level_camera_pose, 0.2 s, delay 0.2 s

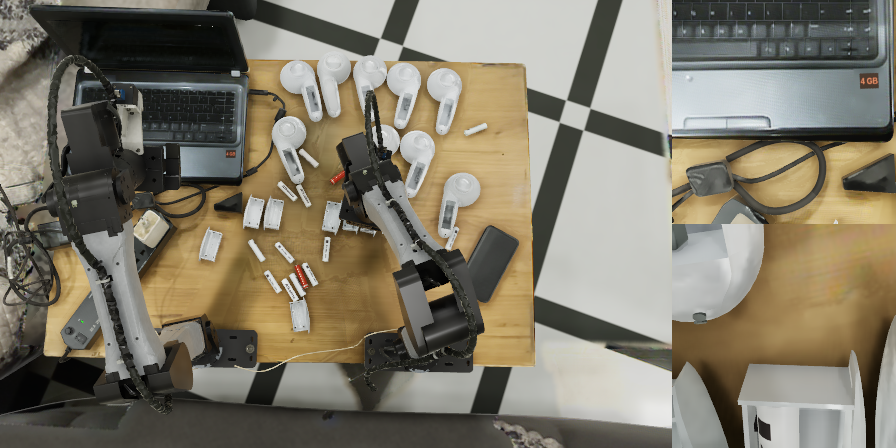R 57 1229 262, 0 100 -1, 97 0 -24, 20. L -292 957 300, -1 88 48, 100 2 -3, 93. Camera 1263, 0 98 20, 100 0 0
R514807315500600499597500476020 L427739325499588548600502497093

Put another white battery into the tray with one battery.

R514802315501600500597499475016
